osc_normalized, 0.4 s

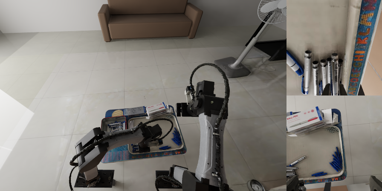R 275 -274 312, 48 0 -88, 1 -100 0, 93. L 161 -51 49, -1 1 -100, -99 -13 1, 14. Camera -53 -47 824, 64 0 -76, 1 -100 1

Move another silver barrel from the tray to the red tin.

[0.000, 0.000, 0.000, 0.000, 0.000, 0.000, -1.00, -0.009, -0.024, -0.026, 0.001, 0.000, -0.002, 0.72]
